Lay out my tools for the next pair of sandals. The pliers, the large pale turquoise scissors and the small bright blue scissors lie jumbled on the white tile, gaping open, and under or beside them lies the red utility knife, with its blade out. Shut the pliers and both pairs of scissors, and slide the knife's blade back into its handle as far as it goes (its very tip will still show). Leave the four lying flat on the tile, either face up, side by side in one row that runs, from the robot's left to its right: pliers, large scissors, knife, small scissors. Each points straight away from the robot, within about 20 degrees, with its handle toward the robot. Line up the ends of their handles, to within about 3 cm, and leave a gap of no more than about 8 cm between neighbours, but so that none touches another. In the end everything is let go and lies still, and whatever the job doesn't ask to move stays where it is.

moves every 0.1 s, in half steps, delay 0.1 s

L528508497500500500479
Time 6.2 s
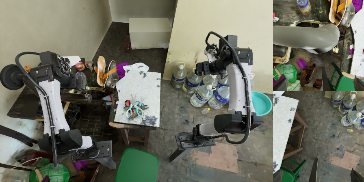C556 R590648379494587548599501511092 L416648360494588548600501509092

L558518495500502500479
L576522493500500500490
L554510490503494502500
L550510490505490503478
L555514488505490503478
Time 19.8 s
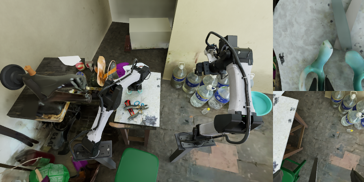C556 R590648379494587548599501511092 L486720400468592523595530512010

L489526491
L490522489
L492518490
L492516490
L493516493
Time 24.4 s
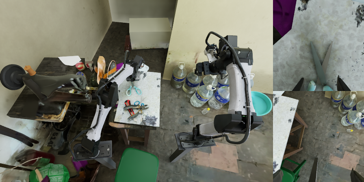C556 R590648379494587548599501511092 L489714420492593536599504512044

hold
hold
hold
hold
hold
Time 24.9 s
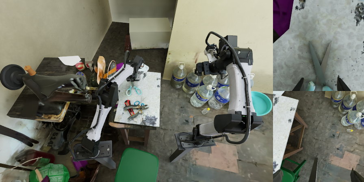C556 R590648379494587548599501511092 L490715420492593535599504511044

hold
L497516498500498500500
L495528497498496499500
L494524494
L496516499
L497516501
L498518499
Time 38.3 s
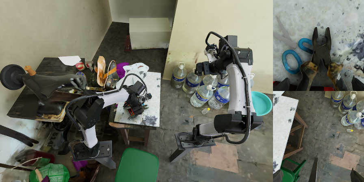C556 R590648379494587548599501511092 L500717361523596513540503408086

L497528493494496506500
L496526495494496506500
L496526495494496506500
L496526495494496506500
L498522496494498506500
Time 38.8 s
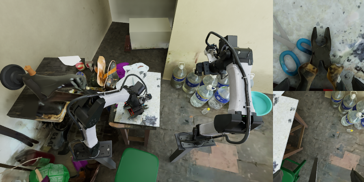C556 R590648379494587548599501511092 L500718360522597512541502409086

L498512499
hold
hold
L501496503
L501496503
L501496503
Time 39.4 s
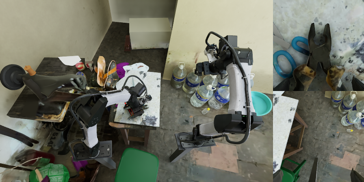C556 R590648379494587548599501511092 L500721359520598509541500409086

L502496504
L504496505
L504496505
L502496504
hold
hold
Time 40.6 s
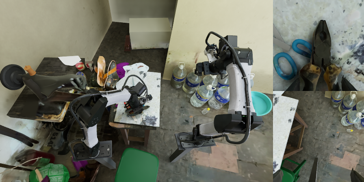C556 R590648379494587548599501511092 L501720360521597509541500409057

L496502499500500500460
L496502499
L497502498
L497502498
L497502498
L497502498
L498502496
L498502496
L498504496
L497502498
L497502498
L498502496
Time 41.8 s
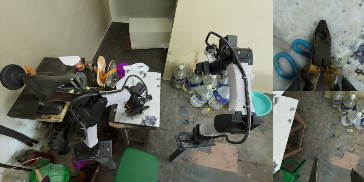C556 R590648379494587548599501511092 L501720360522597510541500409057

L498502496
L497502498
L502472501506500494490
L506440506514500490490
L510410511521500483490
L500500500500500500465
L500500500500500500483
L503510499
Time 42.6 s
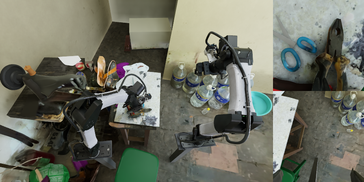C556 R590648379494587548599501511092 L500716359524596513541502409001

L505502503
L507498507
L507498507
L507498507
L512476510506500494500
L515454514512500489500
L517424518518500483500
L518396519524500478500
L542378516523504486537
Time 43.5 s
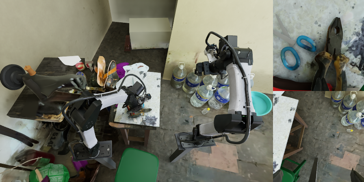C556 R590648379494587548599501511092 L500713359526595515541503409000

L564376511517508499537
L578430513516510505529
L574490518514508507509
L548542510507504514505
L533530512505500510500
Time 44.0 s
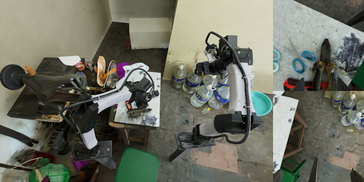C556 R590648379494587548599501511092 L510702358525595519533511406044

L531512518508498503500
L533504519510498499500
L532510516508498498500
L530512512506498499500
L526508512506498499500
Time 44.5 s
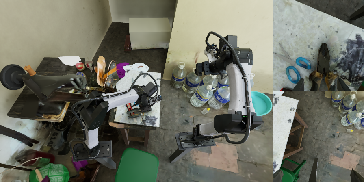C556 R590648379494587548599501511092 L513710359519596520529514405044

L524504511506498499500
L526502512505498496500
L525502514505498496500
L523502513505498496500
L522502510
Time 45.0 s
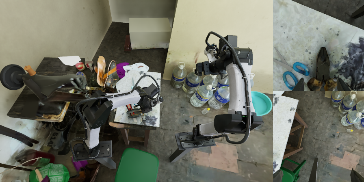C556 R590648379494587548599501511092 L515714359517596521528515405044

L521496509505498496500
L519494508
L516492508
L516492508
L516492508
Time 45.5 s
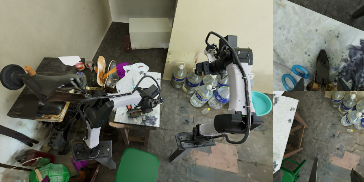C556 R590648379494587548599501511092 L516715359517596521528516405044

L516492508
L515490510
L512490508
L508492505
L503496502
hold
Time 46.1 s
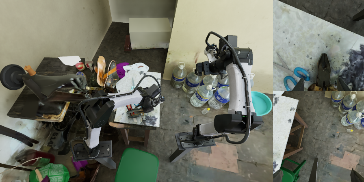C556 R590648379494587548599501511092 L517714360518596523529517406044

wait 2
L495518497497500501500
L490532493494498501500
L486538488491498503500
L479546484490498505500
L479546484491500506500
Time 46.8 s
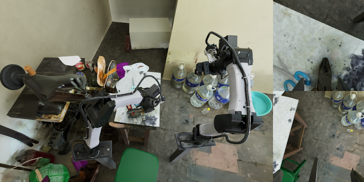C556 R590648379494587548599501511092 L519716361519595524530517406044

L479544484492500505500
L479540484492500505500
L481538485492500505500
L481536485492500505500
L484534487492500505500
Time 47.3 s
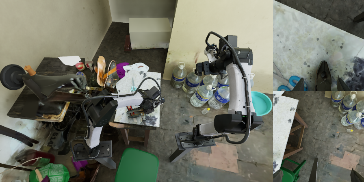C556 R590648379494587548599501511092 L519720361519595524530517406044

L488534490492500505500
L488528490492500505500
L486522488493500503500
L488514490
L488512490
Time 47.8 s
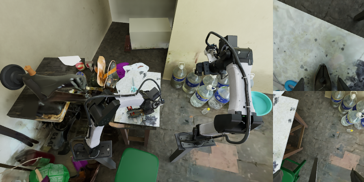C556 R590648379494587548599501511092 L519723361518596523530517406044

L486512488493500503500
L486512488493500503500
L486512488493500503500
L489510491
L492506495
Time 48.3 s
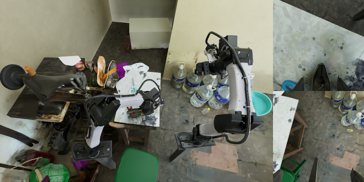C556 R590648379494587548599501511092 L518724360518596521530516406044

L494504498
L494502498
hold
hold
hold
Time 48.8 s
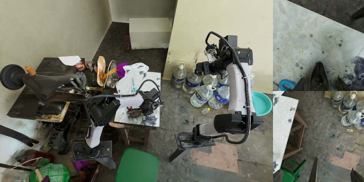C556 R590648379494587548599501511092 L517725359517597520530514406044

hold
L499500502500500500460
L500500500500500500460
L500500500500500500474
L502500501501500498473
L502500501501500498473
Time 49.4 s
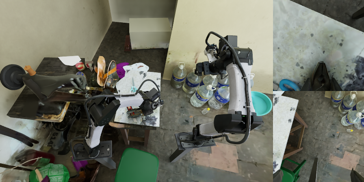C556 R590648379494587548599501511092 L517725359517597520530514406027

hold
hold
hold
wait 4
L503470502506500494490
L507440504510500488490
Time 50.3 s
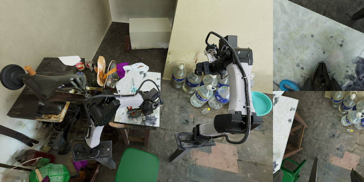C556 R590648379494587548599501511092 L517725360518596520530515406027

L512410508514500483490
L521382516520500477490
L525362524524500470490
L524356525526498471490
L500384543517484478490
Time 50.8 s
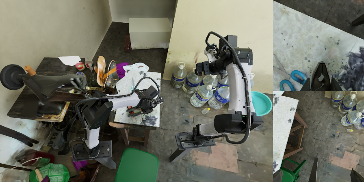C556 R590648379494587548599501511092 L518714360525593526531517407027

L478410562509470482490
L465428582504458486490
L469428592506452487490
L491432573509466487490
L486446572508464491490
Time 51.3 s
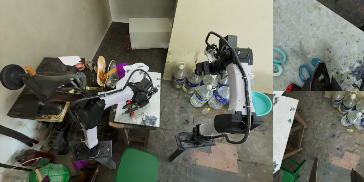C556 R590648379494587548599501511092 L510706369524593529550513415027

L472460575505460496490
L480464568507466497490
L474462576508462495490
L470460578508460495490
L478460570509466497490
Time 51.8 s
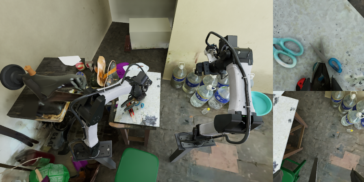C556 R590648379494587548599501511092 L503706378518594530568510427027

L471462574511462498490
L467462579510458499490
L476462570511466498490
L467462576513462499490
L463462579511458498490
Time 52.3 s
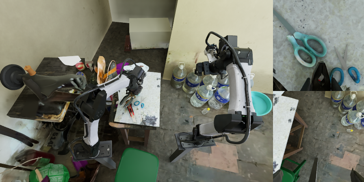C556 R590648379494587548599501511092 L495706388511594531583509445027

L473462571513466499490
L465462575514462500490
L461462577514458500490
L471462570514466500490
L461464575514462500490
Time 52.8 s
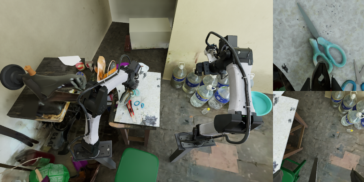C556 R590648379494587548599501511092 L488706398503595532594509466027

L457466577514458500490
L467464569517466499490
L461476570516466501490
L460486572516466501490
L461490575517466499490
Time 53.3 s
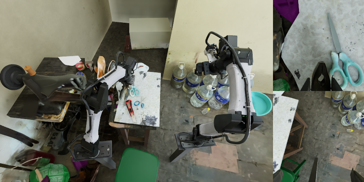C556 R590648379494587548599501511092 L480707408496594534599509487027

L463498564516472501490
L474496557519480500490
L486490551519486500490
L487490542515488503490
L485494533509490504490
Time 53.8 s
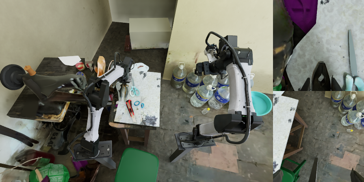C556 R590648379494587548599501511092 L475713416493593536600507501027

L486494532509492504490
L489486536512492503490
L490480537515494503490
L490480534513494502490
L489484531512494503490
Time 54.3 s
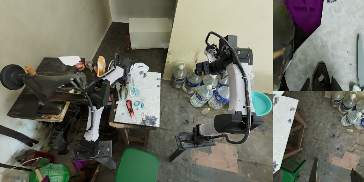C556 R590648379494587548599501511092 L473717418492593536600507504027

L490486527509494504490
L492484523509496504490
L496478521509496504490
L496474521509496504490
L496474521509496504490
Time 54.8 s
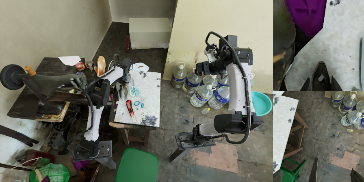C556 R590648379494587548599501511092 L472719419492593536600507505027

L496474521509496504490
L497474519509498504490
L498478518508498503490
L500484512
L501490506
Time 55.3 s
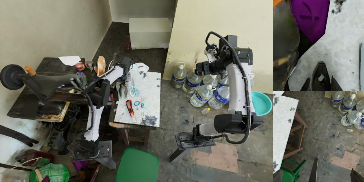C556 R590648379494587548599501511092 L472716421490591539599508507027

hold
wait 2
L497510505
L492518512501498498490
L490524515
L489522517499496497490
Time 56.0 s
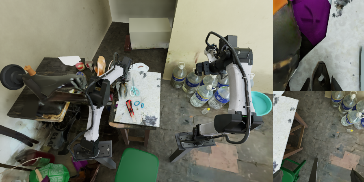C556 R590648379494587548599501511092 L471717422489591540599509508027

L492518512
L498514511
L501514506
L503516507
L503516507
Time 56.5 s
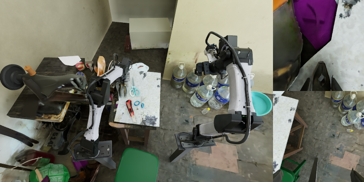C556 R590648379494587548599501511092 L469720424488591539599509510027

L501516503
L500514500
L500510500
L501508498
L501510498
L501508498
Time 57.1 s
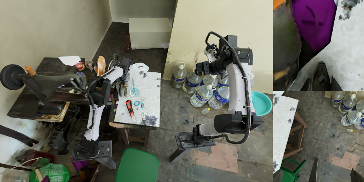C556 R590648379494587548599501511092 L470721425488591540599508510027

L499510497
L499510494
L499510494
L500510493
L500510493
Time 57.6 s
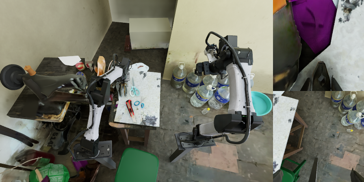C556 R590648379494587548599501511092 L470721425489591541599507510027

L502508494
L500508493
L501504496
L501504496
hold
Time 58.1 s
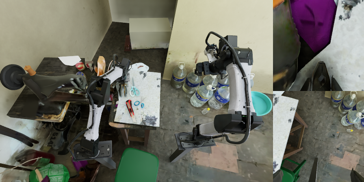C556 R590648379494587548599501511092 L470722425490591540599507510027

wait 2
L499502497500500500517
L499502497500500500517
L499500497500500500514
L502492504
L501492506
L501492506
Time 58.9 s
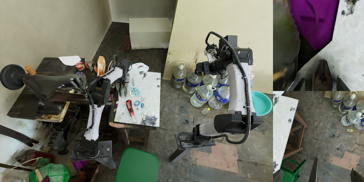C556 R590648379494587548599501511092 L469723424489591539599507510042

L503462509508500498500
L506432513515500495500
L505434515515500495500
L503408517520500494500
L505394515522500493500
R478518500497504501488 L498402484515506495500
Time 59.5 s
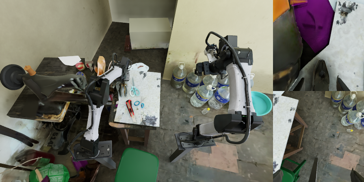C556 R590648379494587548599501511092 L470717425491590544599505510042

R456538502496508502488 L493416452509512497500
R441552499493512503494 L491432430504516498500
R458540494493516503500 L496450445501516498500
R463538495494520501488 L498454444501518498500
R456542498497522501488 L498458434499522497500
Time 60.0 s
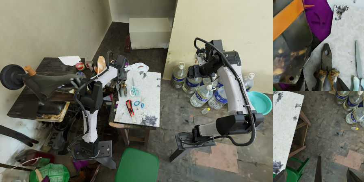C556 R580655380492589545599503511078 L467705416494588547600504506042

R447550497494522501494 L497454421499524497500
R464540496494522501500 L501452443502522494500
R465540499494522501488 L503452445503522495500
R457546503496522499488 L501458433501522496500
R446558503493522500494 L498458420498524496500
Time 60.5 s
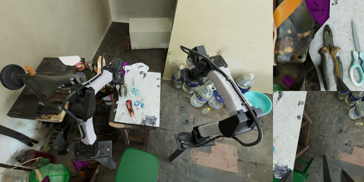C556 R569663379494590543600505504061 L464699403498588547600504495042

R463550502494520498500 L502460439501520496500
R463550502494522498488 L503460437501522496500
R456550505494522498488 L499466428498524496500
R446560505493522500494 L498464415497526498500
R462552504494520498500 L501464436501522496500
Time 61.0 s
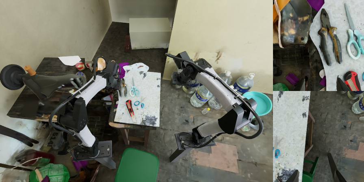C556 R558673380496592540600505497047 L462692389504589545599504485042

R462550499494520498494 L501466436501522496500
R456550502497520498494 L498470427498524496500
R446560503494520498500 L493466416497526498500
R461552501495518497500 L497468438501522496500
R461550501495518497500 L496468440501522496500
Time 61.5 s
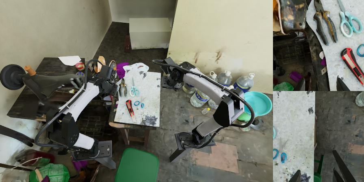C556 R546683380498593536599506489042 L460685375509589545596503474042

R456552502497520498500 L488474430498524496500
R445560504495520497500 L482468421498526496500
R459546504498518496500 L488470442502522494500
R455542507499518497500 L484472444502522494500
R447536511502518501500 L477476437498524496500
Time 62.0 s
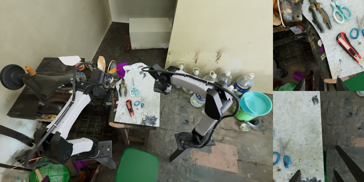C556 R537694379503595530598503481042 L456678362515589544593502463042

R435544512502518501500 L468470429498528496500
R450534510502516501500 L482472447503526495500
R450532510502516501500 L479470455504526493500
R444534513502518501500 L469468453503528492500
R434542514502518501500 L461462450504530493500
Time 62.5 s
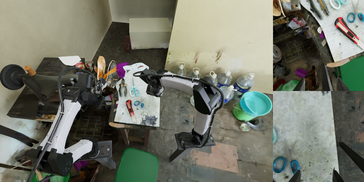C556 R526703380505596527596503473042 L447674349519590539589501455042

R447536511501516498500 L477456466512530493500
R456530509503514499500 L485452476514532493500
R459522511504512501500 L486458477514528493500
R463522509503512499500 L488460482513526494500
R466522509503510499500 L494464487513526494500
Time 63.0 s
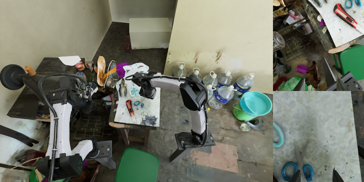C556 R517711380507597524594502466042 L438671341524590536585498448042

R471518507503508499500 L497464491513524494500
R477514506503506499500 L498470496513520494500
R480510506503506499500 L498474499510518495500
R480510506503506499500 L499476497510516495500
R480512506503506499500 L499476497509514494500
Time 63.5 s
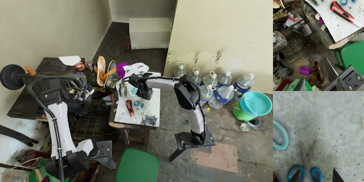C556 R512714381507597523593502463042 L434668337527589536581499441042

R481514504 L498474499510512495500
R484512502 L502476504510512495500
R489506502 L506478506509510494500
R491502503 L508482505507508493500
R491502506 L510482507506506494500
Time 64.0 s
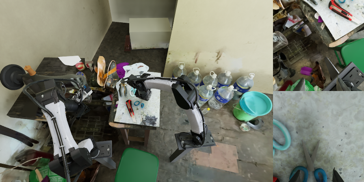C556 R511716381508597523592502461042 L433667336529589536579500438042

R492502505 L510482507508504495500
R492502505 L510482507506504494500
R495502504 L508486505506504494500
L507492504
L503496502
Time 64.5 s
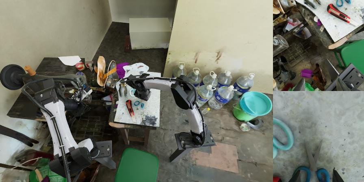C556 R509716381508597523592502461042 L434665337531587537577500436042

hold
hold
hold
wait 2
R497516498502502501500
R494528498503506502500
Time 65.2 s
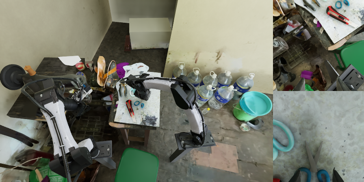C556 R509716382508597525592502460042 L434664337532587538577500436042

R495530497502506501500
R511538490
R515538491
R517536492
R517534492
